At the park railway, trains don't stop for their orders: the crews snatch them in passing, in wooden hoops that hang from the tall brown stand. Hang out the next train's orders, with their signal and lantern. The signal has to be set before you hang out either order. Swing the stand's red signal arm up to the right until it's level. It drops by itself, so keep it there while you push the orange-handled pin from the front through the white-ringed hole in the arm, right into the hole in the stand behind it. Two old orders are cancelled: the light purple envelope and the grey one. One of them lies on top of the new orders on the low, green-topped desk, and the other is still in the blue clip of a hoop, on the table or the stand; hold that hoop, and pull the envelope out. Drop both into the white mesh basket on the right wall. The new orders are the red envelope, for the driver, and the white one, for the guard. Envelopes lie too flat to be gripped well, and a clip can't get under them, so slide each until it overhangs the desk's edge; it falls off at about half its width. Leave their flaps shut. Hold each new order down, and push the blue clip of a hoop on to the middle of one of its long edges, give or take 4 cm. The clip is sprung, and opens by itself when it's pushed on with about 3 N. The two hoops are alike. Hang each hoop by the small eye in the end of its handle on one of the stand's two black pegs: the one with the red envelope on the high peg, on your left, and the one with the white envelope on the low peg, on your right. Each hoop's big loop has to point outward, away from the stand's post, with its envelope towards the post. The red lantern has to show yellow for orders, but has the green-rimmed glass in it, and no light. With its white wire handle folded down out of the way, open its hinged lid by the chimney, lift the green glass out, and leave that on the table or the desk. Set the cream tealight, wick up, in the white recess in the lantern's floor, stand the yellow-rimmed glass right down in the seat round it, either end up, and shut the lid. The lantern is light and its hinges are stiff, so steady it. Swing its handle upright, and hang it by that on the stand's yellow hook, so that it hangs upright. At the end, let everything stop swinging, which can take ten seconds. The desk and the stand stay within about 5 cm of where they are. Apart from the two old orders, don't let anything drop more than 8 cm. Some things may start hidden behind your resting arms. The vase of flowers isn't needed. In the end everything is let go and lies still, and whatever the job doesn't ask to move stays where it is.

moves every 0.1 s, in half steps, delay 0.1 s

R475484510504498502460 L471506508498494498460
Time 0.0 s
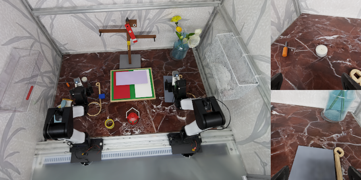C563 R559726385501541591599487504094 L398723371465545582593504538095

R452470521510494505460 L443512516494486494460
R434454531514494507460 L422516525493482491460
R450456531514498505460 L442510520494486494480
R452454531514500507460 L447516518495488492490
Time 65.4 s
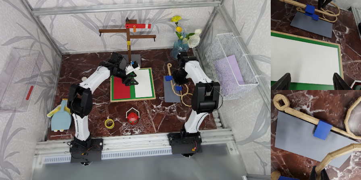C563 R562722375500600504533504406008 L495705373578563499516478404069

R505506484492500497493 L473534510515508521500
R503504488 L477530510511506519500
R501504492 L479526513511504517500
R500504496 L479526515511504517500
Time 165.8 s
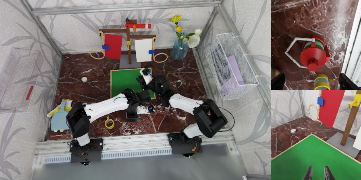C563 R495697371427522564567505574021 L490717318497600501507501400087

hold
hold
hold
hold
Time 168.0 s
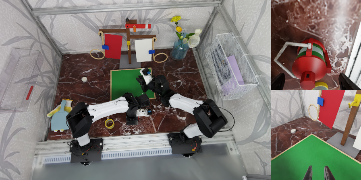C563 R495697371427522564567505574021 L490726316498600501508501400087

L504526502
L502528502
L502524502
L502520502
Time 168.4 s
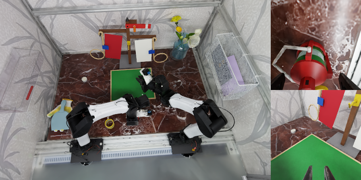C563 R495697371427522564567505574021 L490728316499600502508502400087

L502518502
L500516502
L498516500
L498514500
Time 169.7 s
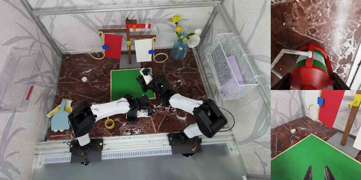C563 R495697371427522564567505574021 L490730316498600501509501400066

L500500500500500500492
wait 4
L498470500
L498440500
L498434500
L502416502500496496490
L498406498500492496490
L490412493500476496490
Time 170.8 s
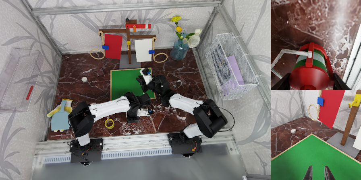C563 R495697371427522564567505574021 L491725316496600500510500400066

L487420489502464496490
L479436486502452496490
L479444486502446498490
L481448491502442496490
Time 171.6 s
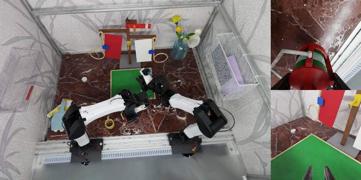C563 R495697371427522564567505574021 L486714314496600498551500414066

L479456509504440494490
L477456514504440494490
L477458516504440496490
R506492496 L477458520504440496490
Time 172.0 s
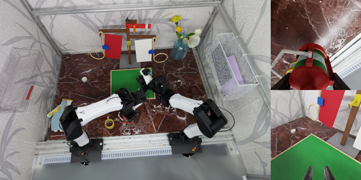C563 R495697371427522564567505574021 L483712316496600497573500431066

R515482493 L478458523504440496490
R531462480 L480456527506442494490
R544440469 L480458527506446494490
R542442469 L485460519506458494490
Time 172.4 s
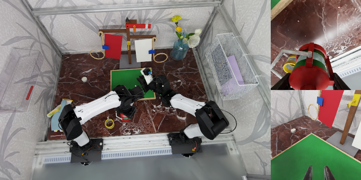C563 R497695370427523565567505574021 L479710319496600495589501455066

R543448465 L485460519506462494490
R543460463498496496500 L487460519506464494490
R551454459498496496500 L485460521508462495490
R536460466 L487462517508472495490
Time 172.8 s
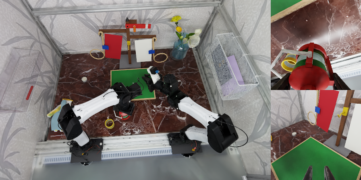C563 R505685366427520566568505573021 L477709321497600494596501473066

R537456464498494496500 L487464517508472497490
R537450464498494496500 L486464521508470497490
R547434459 L484462525508464497490
R536438466504496500500 L485464521506472496490
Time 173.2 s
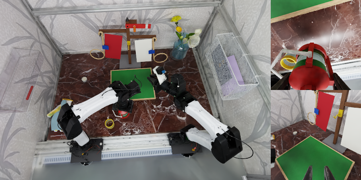C563 R512679362428521566568505573021 L475709323498600494599501487066

R526452450504494500500 L484468523506470496490
R519466433502492498500 L482470527506466498490
R519468427502494500500 L482470527506464498490
R495490427504494500500 L482470531506462498490
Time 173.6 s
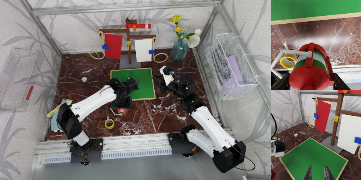C563 R518672357428519567568504573021 L474708326499600495600501500066

R471522432504494500500 L482474533504462500490
R460548443 L482478533504462500490
R462560467500506502500 L482480535504464500490
R463546485504512506500 L482482533504464500490
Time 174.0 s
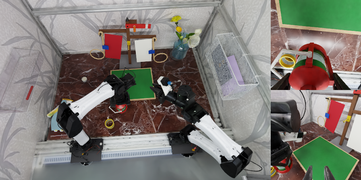C563 R513675342423518561562501579021 L471706331501600496598500521066

R459538491507512509500 L481482537504462500490
R472510502509512511500 L486482529504472500490
R469510510511512513500 L486482529504472502490
R463514511511512515500 L486482533504472502490
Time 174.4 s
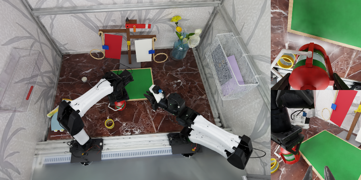C563 R506686338423521561562501578021 L468706335502600496593500536066

R450528505509508515500 L483482539504466502490
R461514507507508513500 L484482533504474502490
R463504509509508517500 L482484533504472502490
R457498509513508521500 L482484535504472502490
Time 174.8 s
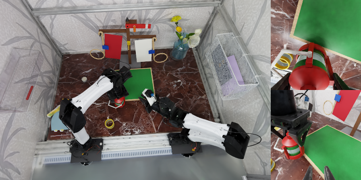C563 R498697339425523562563499577021 L467706340502600496587500549066

R446516504511506519500 L479484541504466502490
R460508503509506517500 L482484533504474502490
R460502505509506519500 L482484533504472502490
R453492507512506523500 L482484535502470502490
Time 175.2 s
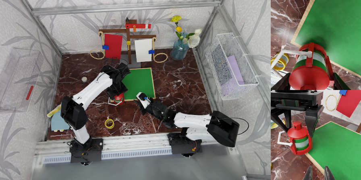C563 R491706338425523563564498577021 L465707345503600496579500561066

R442514504511504519500 L479484543502466502490
R456506503509504519500 L482484533502474502490
R458488505508504523500 L485490521502480502490
R457476507510504525500 L487492511502486502490
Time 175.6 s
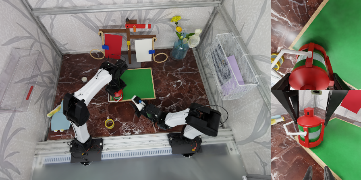C563 R484716338426523563564497577021 L463707351503600497570500571066

R454484505508504523500 L489496511502488502490
R458488503507504519500 L489498511504490502490
R464480503507504519500 L491498511504492502490
R470476504507504519500 L491498511504494502490
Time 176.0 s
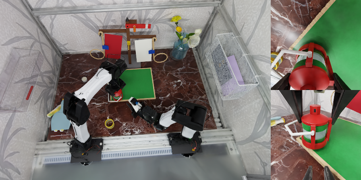C563 R479720338426520564565497576021 L463708352503600496567501575066

R474478504505502516500 L489498511504494502490
R482480503503502514500 L489498509502494502490
R486476503503502512500 L489504507
R488476501503502512500 L492508505
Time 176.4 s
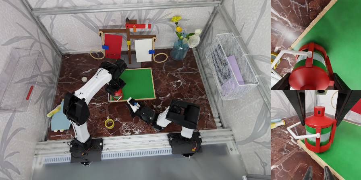C563 R476720339425517564565498576021 L462709352504600497565500576066

R488478501503502510500 L492512505
R488480499501500508500 L494512506
R490480501501500508500 L493506508
R492482501501500508500 L493506508
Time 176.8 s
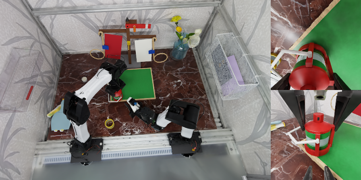C563 R476719339425515565565499576021 L462710352503600496565501576066

R496488500 L493506508
R498494500 L493506508
L493506508
L493506508
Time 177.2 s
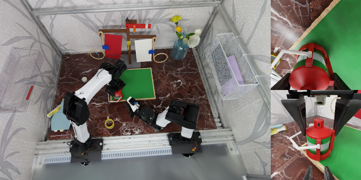C563 R475717339425512565565500576021 L462710352504600497565500576066

L494506506
L494506506
L494506506
L494506506
L494506506
L494506506
L494506506
R489502507500506498500 L494504506
R481502515498510496500 L494504504
R477504518498510496500 L494504504
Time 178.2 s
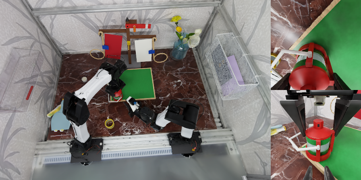C563 R474716340426511566566501575021 L462710352504600497564500577066

R481512519496510494500 L494504504
R493522512497506492500 L494504504
R495522510497504490500 L494504504
R495518510497502492500 L494504504
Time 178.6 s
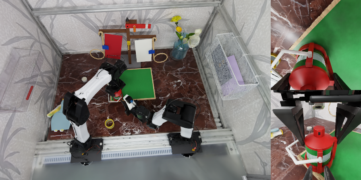C563 R470716342428511569569501572021 L462710352504600497564500577066

R495514510496502494500 L494504504
R495514512496502494500 L494504504
R495516514496502494500 L494504504
R495516512498502494500 L494504504
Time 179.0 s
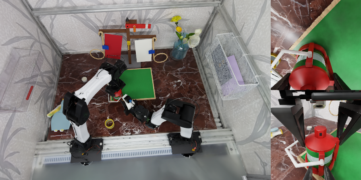C563 R469716343428511569569501572021 L462710352504600497564500577066

R493514512 L494504504
R495510512 L494504504
R497506510 L494504504
R500506506 L494504504
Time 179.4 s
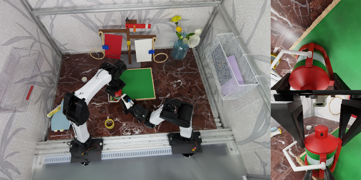C563 R467717344429512569570500572021 L462710352504600497564500577066

R500506504 L494504504
R502504504 L494504504
R502504504 L494504504
R502504504 L494504504
R500504502 L494504504
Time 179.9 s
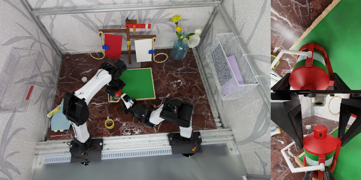C563 R467717345429513569570500571021 L462710352504600497564500577066

L494504504
L494504504
L494504504
L494504504
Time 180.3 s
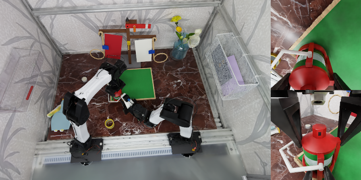C563 R467718345429514569570500571021 L462710352504600497564500577066

L494504504
L494504504
R500498500500500500480 L494504504
R500498500500500500480 L494504504
R498498496500498500493 L494504504
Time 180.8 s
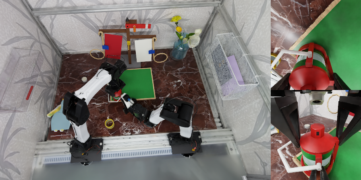C563 R468718346430514570571500571008 L462710352504600497564500577066

R500498498500498500493 L494504504
R500498500500500500493 L494504504
L494504504502500504514
L494504504502500504514
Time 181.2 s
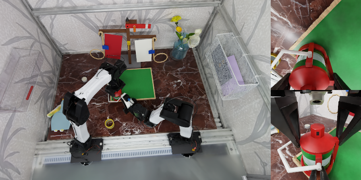C563 R468718346430514570571500571008 L462710352504600497564500577067

L496504504502500504511
L500492498
L504486494
L504486494
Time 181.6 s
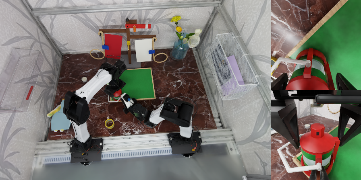C563 R468718346430514570571500571008 L461713354502600498563500577078

L502458494
L498430494
L495418488504502494460
L486428475504502494460
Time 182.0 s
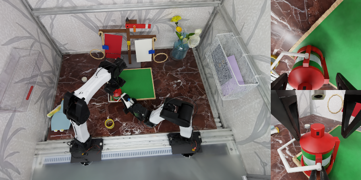C563 R468718346430514570571500571008 L461707354502600499563499577070

R498500496 L480452467515502483460
R496500494 L481462463528502470460
R498500496 L471476452532502466470
R508500507498504504493 L473478458532504466482
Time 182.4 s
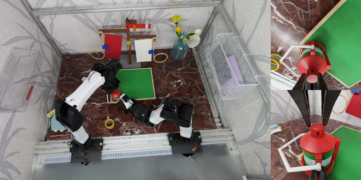C563 R466718343427514566567497575008 L457701349508599508562489577019

R519502521494512506493 L484480475530506472482
R522500528496514506494 L493488487526506476493
R511500509500508502494 L508502501526508476500
R500500494 L515510511517508481500
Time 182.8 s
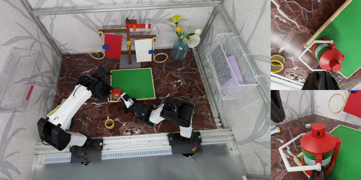C563 R467718346429515569570501571008 L451700342519596520559473576000

R497498492 L521504517513506485500
R496498494 L524498524513506489500
R496498494 L523504522509506491500
R496498494 L521512515505506492500
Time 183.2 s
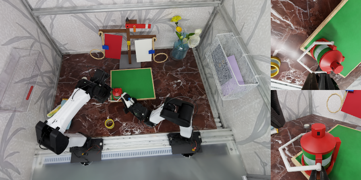C563 R468718346430515570571501570008 L452702343523594525559466574000

R496498494 L517510513504506494500
R496498494 L515508509502506494500
R494498494 L514504505502504494500
R494498494 L514502505502504494500
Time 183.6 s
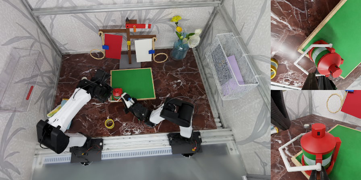C563 R468718346430515570571500570008 L453703344524594525559465573000

R494498496 L514502503502506494500
R496498496 L512502503502504494500
R496498498 L510502503502504496500
R496498498 L508500503
